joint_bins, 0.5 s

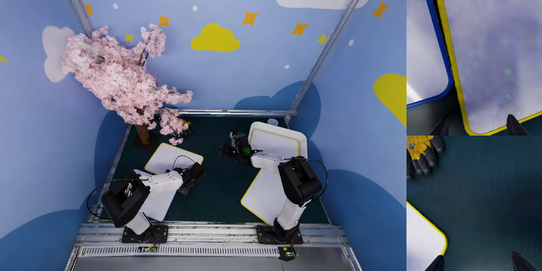R joints 25 105 59 3 -11 34, 419 -75 83, 58 48 -66, 11 -85 -52, 63. L joints -46 91 45 -31 -18 -105, 240 137 22, 37 7 -93, 82 -49 29, 56. Camera -126 55 888, 63 -1 -78, 0 -100 1

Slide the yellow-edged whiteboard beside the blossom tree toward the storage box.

135 158 177 81 103 68 166 128 128 128 128 128 128 150
